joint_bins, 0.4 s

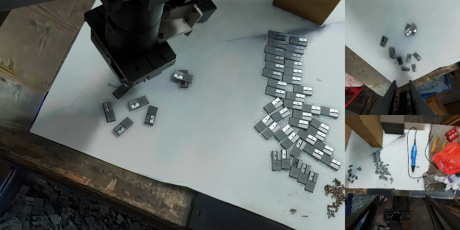R joints -12 77 98 -84 -5 -11, 274 -354 312, 46 -1 -89, -1 -100 1, 93. L joints -39 119 98 -69 0 0, 310 59 86, 1 0 -100, -63 -78 0, 26. Camera 1 -1 699, 41 -2 -91, 29 -95 15

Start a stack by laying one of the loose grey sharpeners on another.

128 128 128 128 128 128 255 128 128 128 128 128 128 71
